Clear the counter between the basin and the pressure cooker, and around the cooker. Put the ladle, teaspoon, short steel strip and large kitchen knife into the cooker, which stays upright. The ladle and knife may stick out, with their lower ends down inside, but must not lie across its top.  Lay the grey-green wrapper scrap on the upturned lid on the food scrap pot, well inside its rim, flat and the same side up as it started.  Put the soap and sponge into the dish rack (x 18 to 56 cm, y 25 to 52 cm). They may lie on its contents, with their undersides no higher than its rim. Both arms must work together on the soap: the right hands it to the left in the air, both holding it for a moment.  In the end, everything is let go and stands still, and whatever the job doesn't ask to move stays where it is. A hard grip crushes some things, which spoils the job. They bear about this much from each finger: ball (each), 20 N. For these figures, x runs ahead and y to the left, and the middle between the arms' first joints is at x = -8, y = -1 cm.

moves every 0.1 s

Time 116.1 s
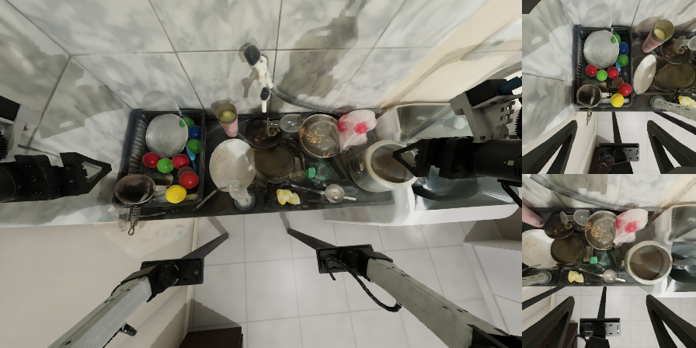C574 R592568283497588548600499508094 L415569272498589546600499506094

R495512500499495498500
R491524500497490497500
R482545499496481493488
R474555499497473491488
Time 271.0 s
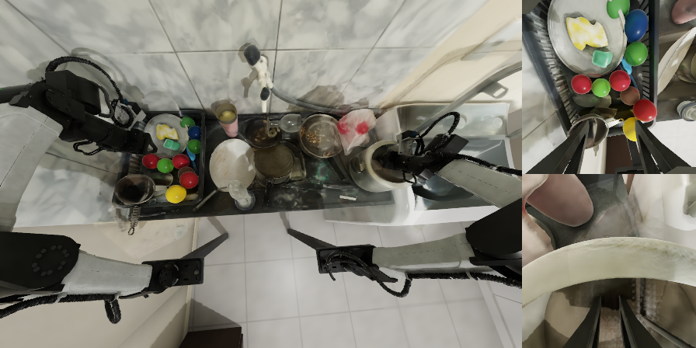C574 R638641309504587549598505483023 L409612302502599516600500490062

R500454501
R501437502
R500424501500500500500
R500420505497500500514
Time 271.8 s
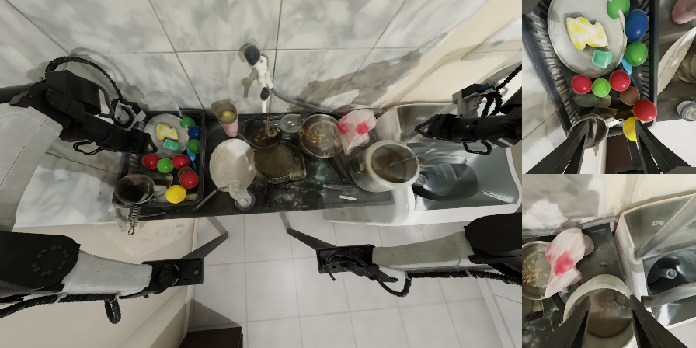C574 R647601322509585551599500483053 L409612302502599516600500490062

R486506499483499508507
R484510491485499507500
R486505490490500505500
R487501491493500504500
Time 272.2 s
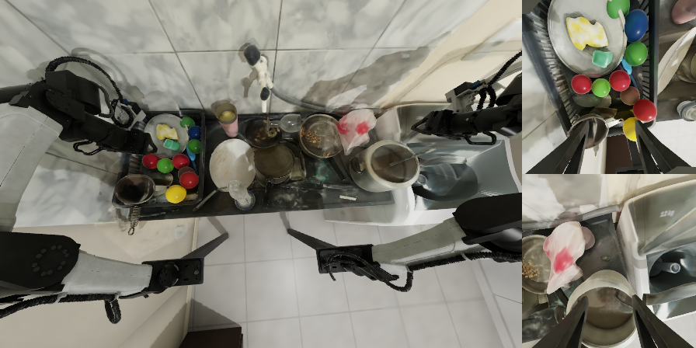C574 R646604322505591542599502483058 L409612302502599516600500490062

R487499494496499503500
R489498496497499503500
R489498498497499502500
R491497498
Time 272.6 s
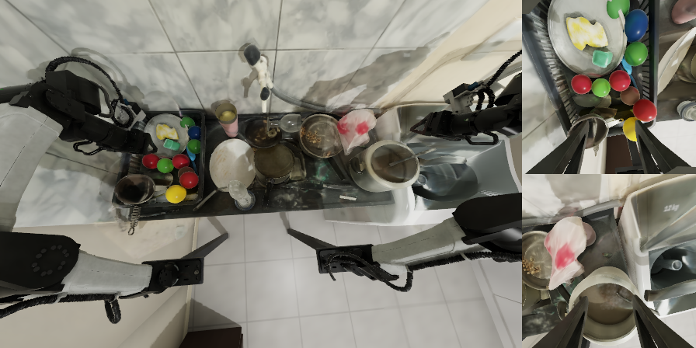C574 R644603321504592540599502484058 L409612302502599516600500490062

R494498500
R497501499
R500502499
R501502500
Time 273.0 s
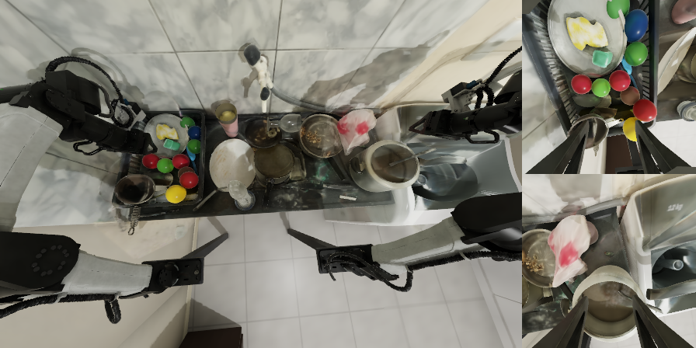C574 R643603320503592538599503485058 L409612302502599516600500490062

hold
hold
hold
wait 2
R504499508503502500500
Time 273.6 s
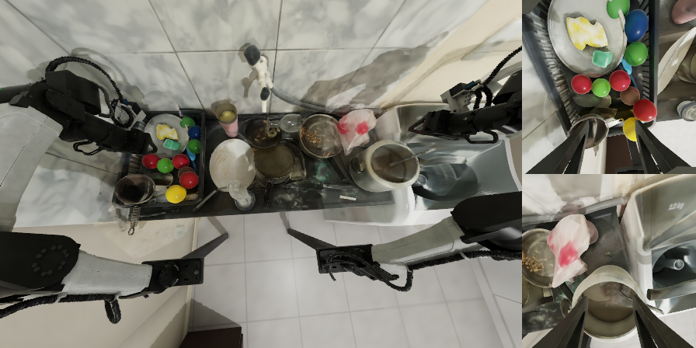C574 R643603321503592538599503484058 L409612302502599516600500490062

R507500515505502499500
R512505527508503499500
R515508537511504499500
R516516542511505500500
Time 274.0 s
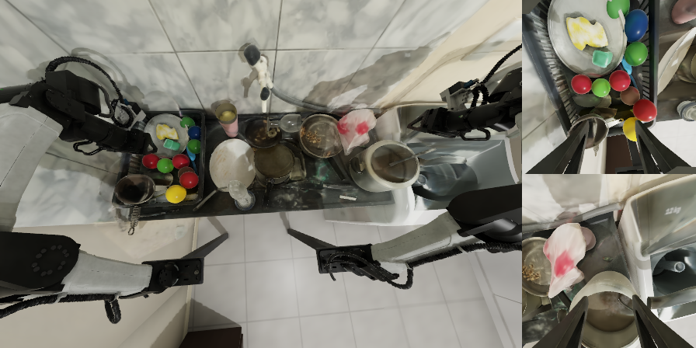C574 R646607326505591541598504480058 L409612302502599516600500490062

R514521543511505501500
R510517537509503501500
R506521533508502502500
R504523531507502503500
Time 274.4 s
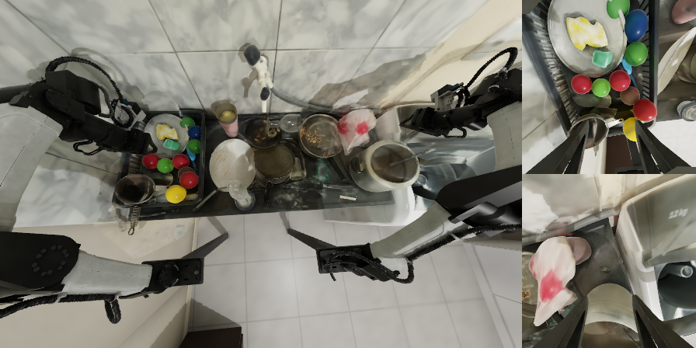C574 R650616334505590543597506475058 L409612302502599516600500490062

R503524528506502504500
R502530526505501505500
R500534524504501505500
R499529522505500505500
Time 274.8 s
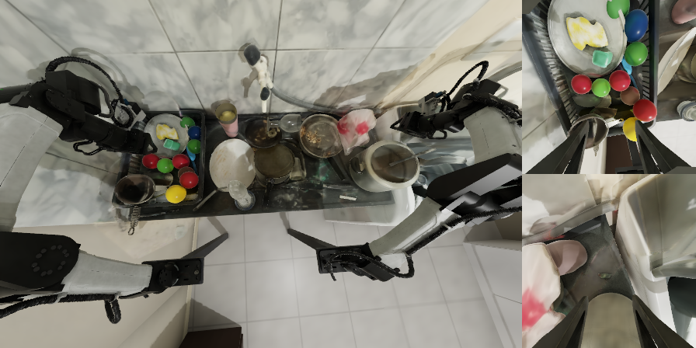C574 R652628338504591541595509471058 L409612302502599516600500490062

R498530522505500505500
R498531522505500505500
R498522521505499504500
R496525519504498504500
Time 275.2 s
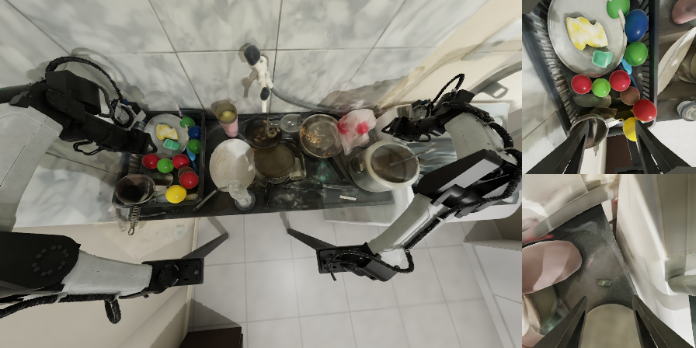C574 R652640340501592539594512469058 L409612302502599516600500490062

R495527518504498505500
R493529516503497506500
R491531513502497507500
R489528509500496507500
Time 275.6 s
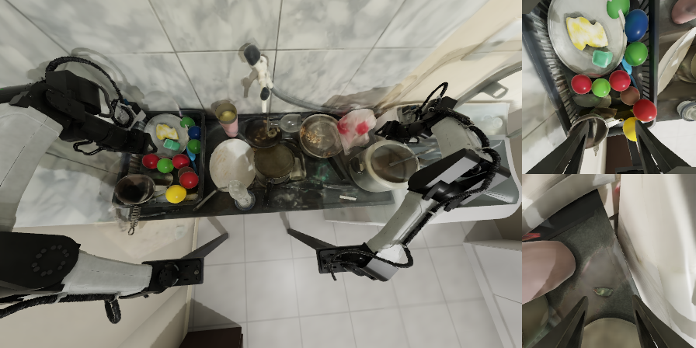C574 R652650343498593537594515469058 L409612302502599516600500490062

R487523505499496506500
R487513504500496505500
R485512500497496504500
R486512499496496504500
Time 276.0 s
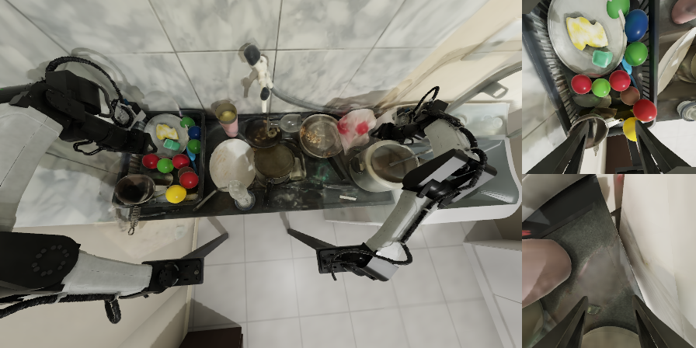C574 R651654343496593536594516470058 L409612302502599516600500490062

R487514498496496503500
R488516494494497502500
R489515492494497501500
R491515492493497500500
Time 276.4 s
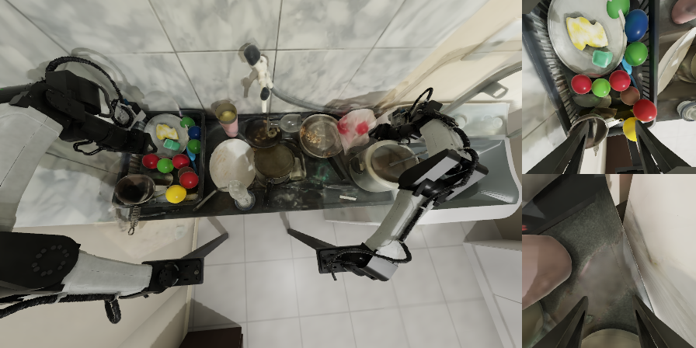C574 R649656343494594533594516471058 L409612302502599516600500490062

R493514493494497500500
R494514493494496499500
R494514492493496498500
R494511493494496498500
